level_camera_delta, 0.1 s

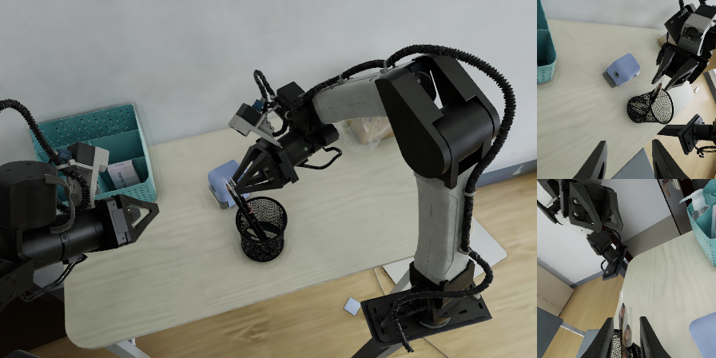R -51 604 371, -81 14 -56, -40 57 72, 24. L -190 551 291, 54 60 60, 80 -58 -15, 40. Camera 740, 0 84 54, 100 0 0

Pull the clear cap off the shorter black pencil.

R500500500500500500477 L500500500500500500501
